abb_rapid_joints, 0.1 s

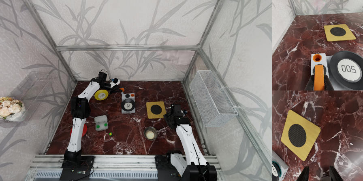R joints 0 59 42 -44 0 60, 256 -308 122, 48 -1 -88, -77 -48 -42, 35. L joints -11 146 132 -51 64 64, 518 56 134, 1 -91 -40, -100 0 -3, 12. Camera -107 -85 905, 63 1 -78, 1 -100 -1
T_ROB_R: MoveAbsJ [0.1,59.4,42.1,-44.0,0.0,60.1], vmax, fine, tool0;
T_ROB_R: g_MoveTo 35.1;
T_ROB_L: MoveAbsJ [-10.9,146.1,132.4,-51.0,64.0,64.3], vmax, fine, tool0;
T_ROB_L: g_MoveTo 12.1;

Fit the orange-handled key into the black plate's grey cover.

T_ROB_R: g_MoveTo 35.6;
T_ROB_L: MoveAbsJ [-11.8,146.4,132.3,-49.0,63.3,62.7], vmax, fine, tool0;
T_ROB_L: g_MoveTo 0.0;
